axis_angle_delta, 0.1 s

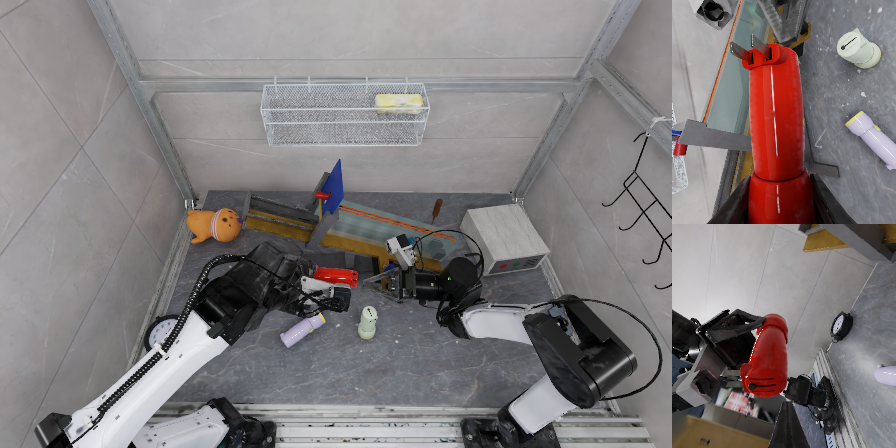R 255 0 245, 2 100 9, 33 8 -94, 0. L 249 121 282, 61 -38 -69, -70 14 -70, 43. Camera -114 72 896, 63 0 -77, -1 -100 0

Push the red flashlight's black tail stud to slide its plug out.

right position: 0.2 0.9 1.3; rotation: 0.50 -0.86 0.03 3.0
left position: 0.0 0.0 0.0; rotation: -0.37 0.34 -0.86 0.1; gripper: 0.0
